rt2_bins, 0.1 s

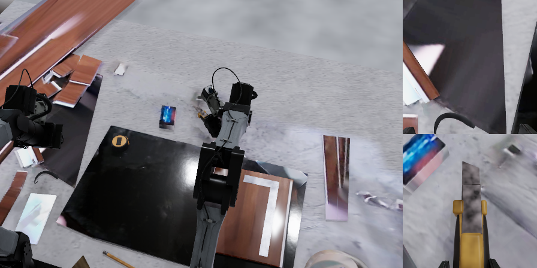R 576 -109 72, 40 55 -73, 79 -61 -3, 31. L 327 312 139, 44 13 -89, 25 -97 -1, 82. Camera -194 -309 1035, 59 18 -79, 29 -96 0

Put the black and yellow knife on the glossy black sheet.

0 116 129 126 127 129 117 255 128 128 128 128 128 128 28
